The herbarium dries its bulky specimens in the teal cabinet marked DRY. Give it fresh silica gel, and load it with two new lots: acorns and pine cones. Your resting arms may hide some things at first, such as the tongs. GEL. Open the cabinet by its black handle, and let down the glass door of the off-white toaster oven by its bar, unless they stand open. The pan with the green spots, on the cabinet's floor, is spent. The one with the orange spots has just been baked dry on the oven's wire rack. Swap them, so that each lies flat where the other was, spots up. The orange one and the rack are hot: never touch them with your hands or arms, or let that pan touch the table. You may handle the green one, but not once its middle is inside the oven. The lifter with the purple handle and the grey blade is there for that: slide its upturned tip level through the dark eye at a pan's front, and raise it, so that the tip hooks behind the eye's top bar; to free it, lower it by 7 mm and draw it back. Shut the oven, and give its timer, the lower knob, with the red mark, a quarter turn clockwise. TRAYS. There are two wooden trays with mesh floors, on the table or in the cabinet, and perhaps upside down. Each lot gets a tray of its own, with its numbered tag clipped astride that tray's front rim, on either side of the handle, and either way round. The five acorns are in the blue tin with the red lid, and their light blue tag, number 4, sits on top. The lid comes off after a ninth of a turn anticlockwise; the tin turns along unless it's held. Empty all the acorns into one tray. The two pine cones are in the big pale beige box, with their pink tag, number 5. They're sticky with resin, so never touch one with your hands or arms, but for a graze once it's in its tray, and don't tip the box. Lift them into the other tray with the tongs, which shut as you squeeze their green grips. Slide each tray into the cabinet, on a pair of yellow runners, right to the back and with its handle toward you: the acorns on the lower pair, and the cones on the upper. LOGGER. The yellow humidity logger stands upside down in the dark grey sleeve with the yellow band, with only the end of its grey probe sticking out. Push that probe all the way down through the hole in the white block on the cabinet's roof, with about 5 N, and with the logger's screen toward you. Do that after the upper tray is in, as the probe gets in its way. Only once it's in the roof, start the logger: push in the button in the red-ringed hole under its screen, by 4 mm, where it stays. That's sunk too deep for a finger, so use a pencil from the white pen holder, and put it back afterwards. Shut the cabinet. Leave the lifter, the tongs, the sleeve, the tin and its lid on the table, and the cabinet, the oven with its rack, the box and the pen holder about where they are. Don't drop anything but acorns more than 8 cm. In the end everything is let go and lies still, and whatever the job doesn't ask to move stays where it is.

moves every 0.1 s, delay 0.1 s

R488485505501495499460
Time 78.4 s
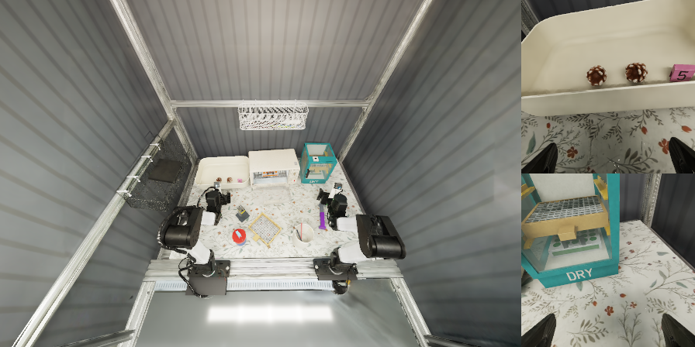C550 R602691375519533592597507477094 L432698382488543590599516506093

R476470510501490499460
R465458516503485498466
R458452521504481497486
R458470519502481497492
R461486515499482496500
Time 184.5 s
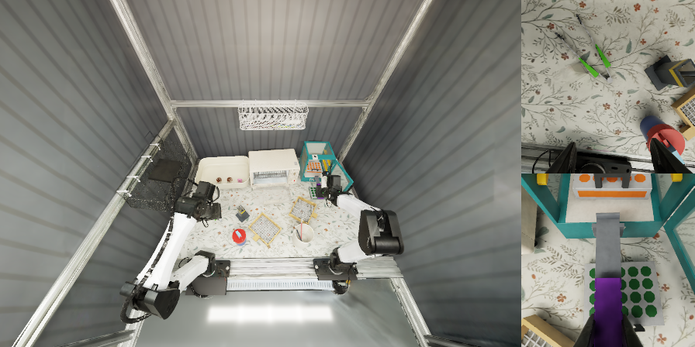C550 R591694380502576565600501496022 L439668331495594534599501513061

R505503456
R506507453497500499490
R506508466496500499490
R505508466496499499490
R505508463496499500490
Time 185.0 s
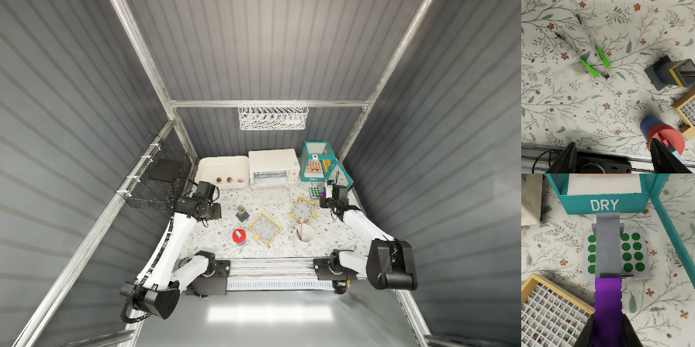C550 R593692363503574567600501494022 L439668331495594534599501513061

R505510454496499500490
R503509464496498500490
R502513465495498500490
R502518461494498500490
R502521453494498500490
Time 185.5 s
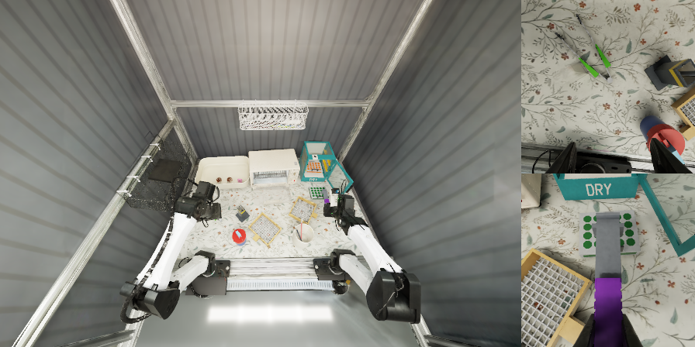C550 R595692349504574568600501493022 L439668331495594534599501513061

R501516464495498500490
R498527472494497500490
R497538477493496500490
R497546476493496500490
R498533483496497500490
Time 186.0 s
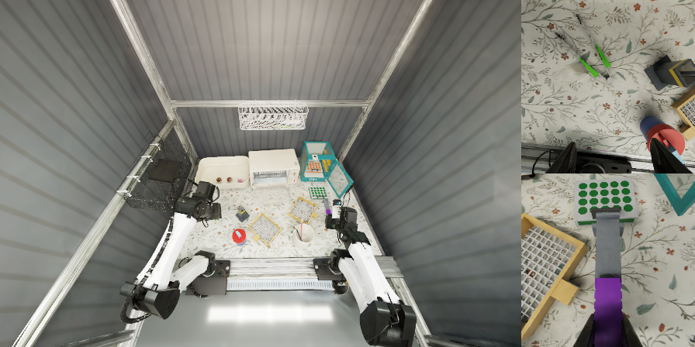C550 R595700338504575566600500493022 L439668331495594534599501513061

R499519501500496500490
R500512513501497500490
R501513516501497500490
R500508514502497500490
R500501516504497500490
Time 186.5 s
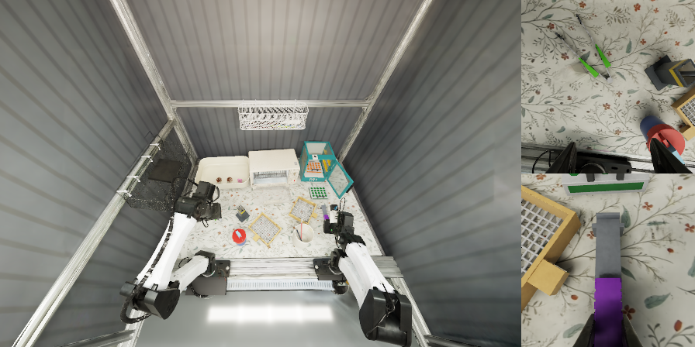C550 R595710336503579562600501495022 L439668331495594534599501513061

R501497517504498500490
R501498516503498500490
R501499514
R502496516503498500490
R502496515
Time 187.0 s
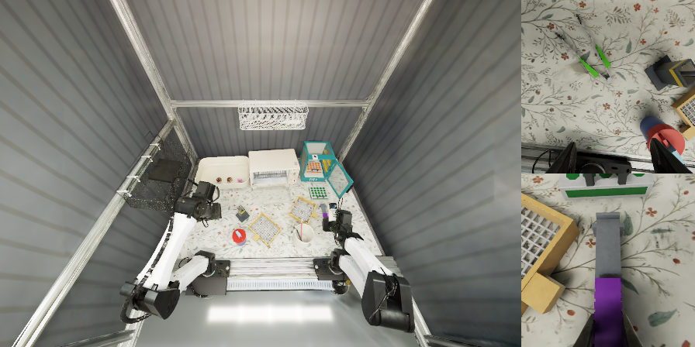C550 R596711340502578563600501495022 L439668331495594534599501513061

R501495512
R501495509
R500495507
R500495507
R500495507
R500496507
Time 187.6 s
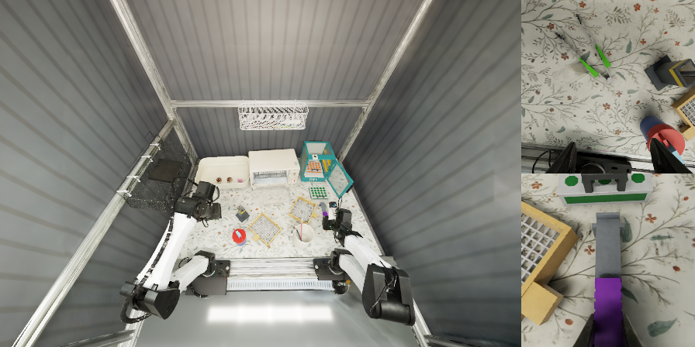C550 R596711342502577563600501495022 L439668331495594534599501513061

R500496506
R500497504
R500498501
hold
hold
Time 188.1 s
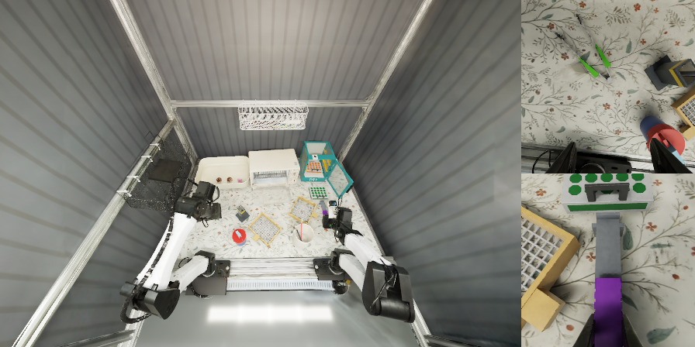C550 R596710344501576565600501497022 L439668331495594534599501513061

hold
R500501505
R499502511499499499490
R499502516
R500500517501499499490
R500499513
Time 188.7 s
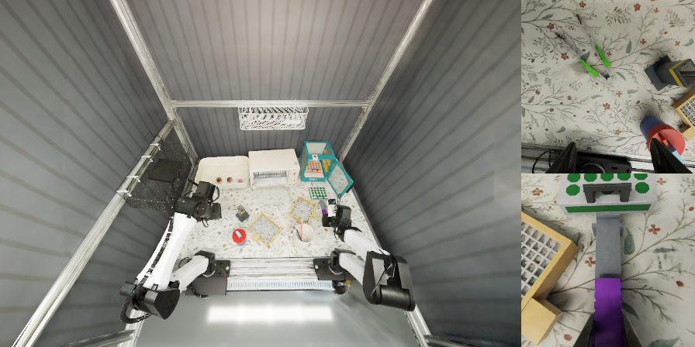C550 R596711346501578563600501498022 L439668331495594534599501513061

R500499510
R500499510
R500499509
R500499509
R499500509501499499490
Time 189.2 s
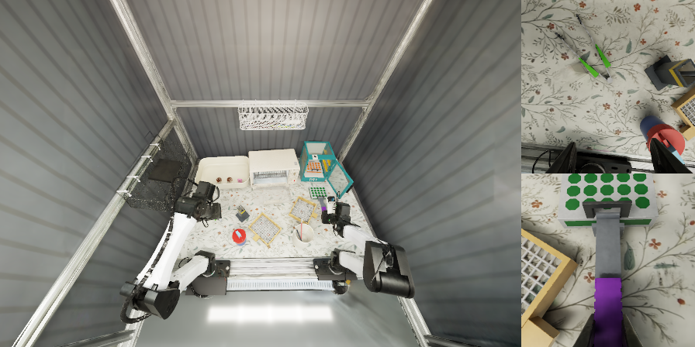C550 R596711350500577564600501498022 L439668331495594534599501513061

R499501508
R499501505
R499500503
hold
hold
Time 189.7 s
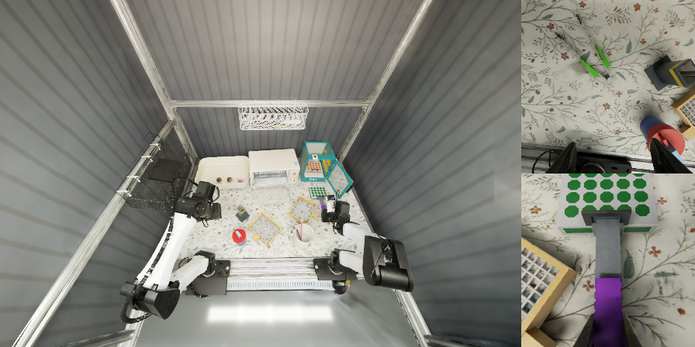C550 R597711352500577564600501498022 L439668331495594534599501513061

hold
hold
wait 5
R501495499
R501489500
R500483500
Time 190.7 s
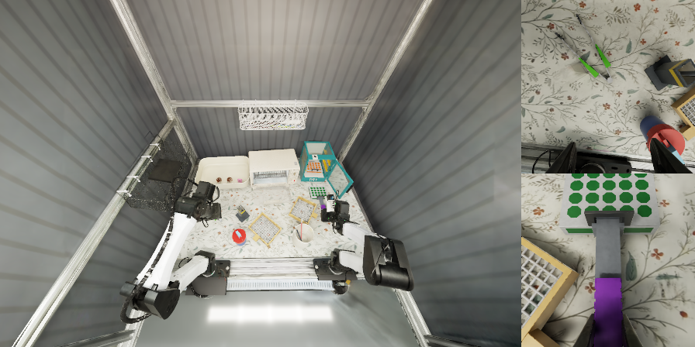C550 R596710353500576565600501499022 L439668331495594534599501513061

R500480499
R500488496
R500495495
R500500495
R501500497
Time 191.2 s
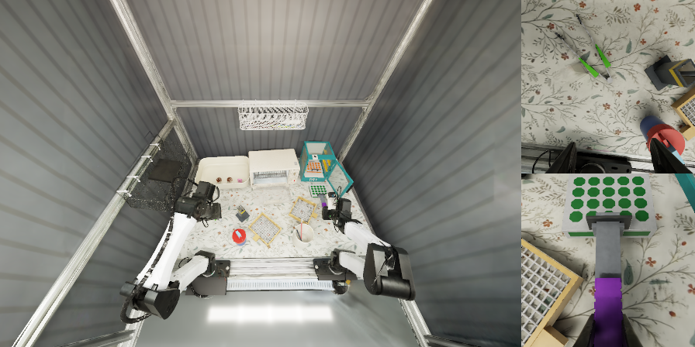C550 R596705353500576565600501500022 L439668331495594534599501513061

R501498499
R501497500
R501497500
R501497501
R501497501
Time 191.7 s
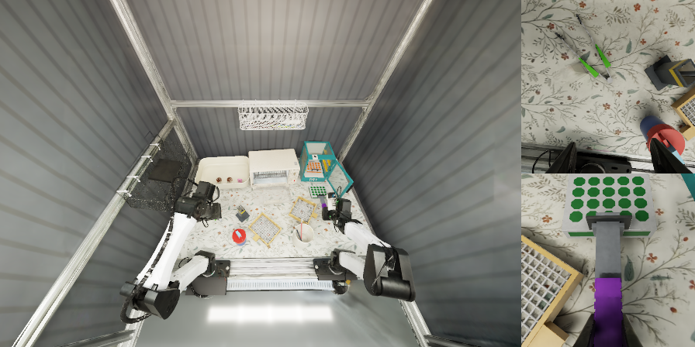C550 R596705353500577564600501500022 L439668331495594534599501513061

hold
hold
hold
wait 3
R500486499
R499471498
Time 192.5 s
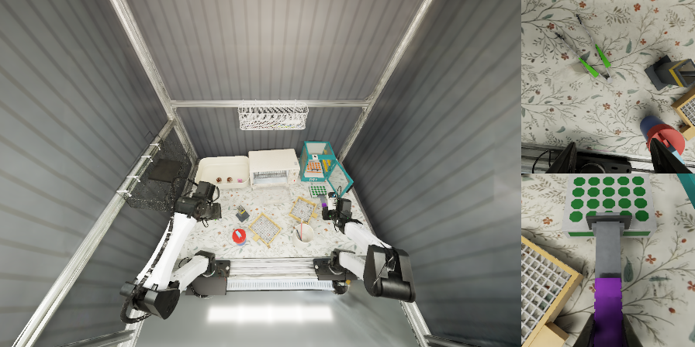C550 R596705353500577564600501500022 L439668331495594534599501513061

R497456493
R494451485
R491457474494500501490
R488463468491500502490
R487467465489500502490
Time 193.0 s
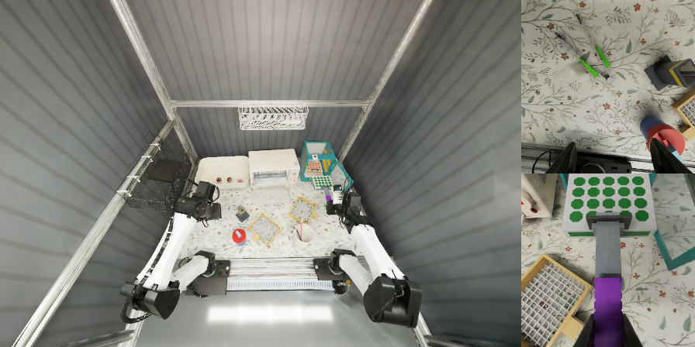C550 R595682352501571571600499500022 L439668331495594534599501513061

R487468465490501502490
R479471466491501502490
R472474467491501502490
R466486471491502502490
R467495476492504501490
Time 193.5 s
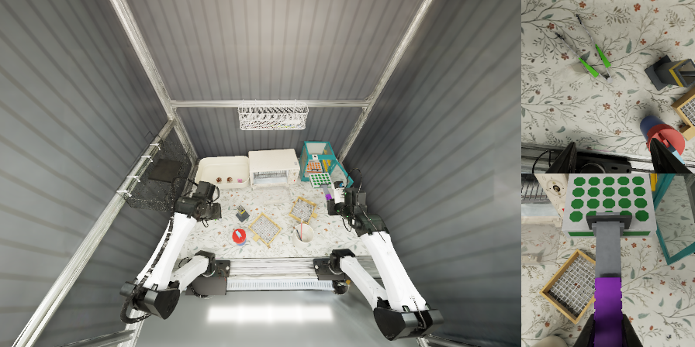C550 R584663343495573569600500507022 L439668331495594534599501513061

R476503483493508500490
R478506488495510499490
R476505493497511499490
R477504495498510499490
R475502496500510499490
